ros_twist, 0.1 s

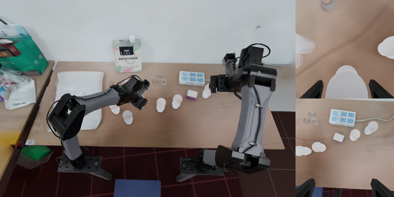R 277 -349 329, 48 2 -88, 3 -100 -1, 91. L 344 13 85, 39 -32 -87, -66 -75 -2, 76. Camera -134 -46 914, 51 1 -86, 2 -100 -1

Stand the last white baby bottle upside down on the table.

right_twist: {linear: {x: 0.000, y: 0.000, z: 0.000}, angular: {x: 0.00, y: 0.00, z: 0.00}}
right_gripper: {position: 0.092}
left_twist: {linear: {x: -0.001, y: 0.026, z: 0.117}, angular: {x: -0.05, y: -0.06, z: 0.08}}
left_gripper: {position: 0.076}
